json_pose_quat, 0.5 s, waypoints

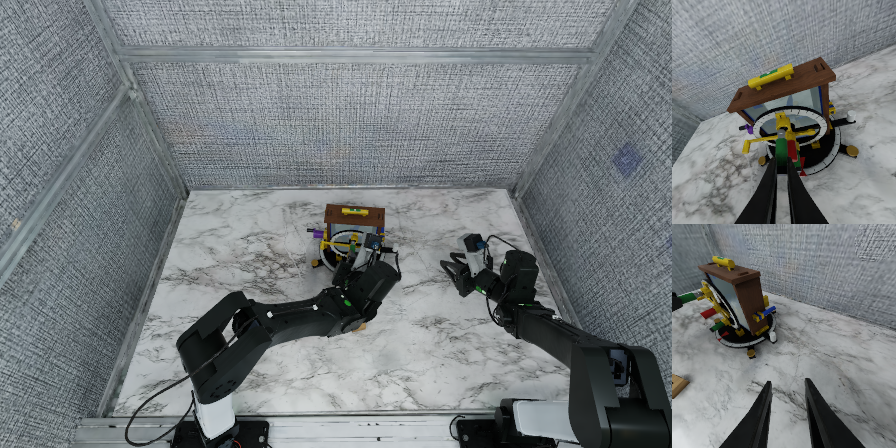R 367 -229 139, 77 52 -36, 56 -83 0, 33. L 368 14 160, 94 6 -34, -6 -94 -34, 12. Camera -119 60 885, 63 0 -78, -1 -100 0
{"right": {"position": [0.367, -0.229, 0.139], "rotation": [0.165, -0.788, -0.243, -0.541], "gripper": 0.033}, "left": {"position": [0.368, 0.014, 0.160], "rotation": [0.125, -0.809, 0.126, -0.560], "gripper": 0.012}}

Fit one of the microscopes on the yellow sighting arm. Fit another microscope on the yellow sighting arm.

{"right": {"gripper": 0.034}, "left": {"position": [0.369, 0.012, 0.159], "rotation": [0.124, -0.810, 0.129, -0.559], "gripper": 0.000}}
